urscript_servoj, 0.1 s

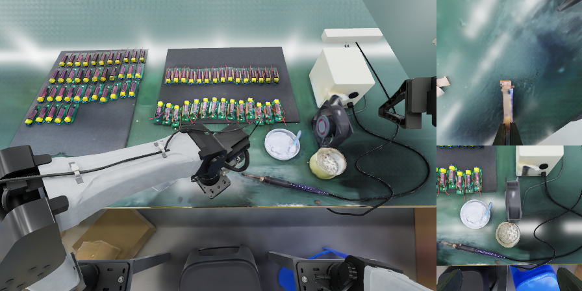R joints -12 78 99 -84 -6 -10, 279 -352 304, 46 0 -89, -1 -100 0, 92. L joints -53 118 85 -57 0 0, 232 6 25, 0 0 -100, -79 -61 0, 6. Camera 85 -27 573, 44 2 -90, 0 -100 -2
servoj([-0.2054, 1.3595, 1.7210, -1.4596, -0.0971, -0.1780]) # right
rq_move(0) # right
servoj([-0.9209, 2.0669, 1.4892, -0.9988, -0.0009, -0.0015]) # left
rq_move(239) # left

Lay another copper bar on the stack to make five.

rq_move(193) # left
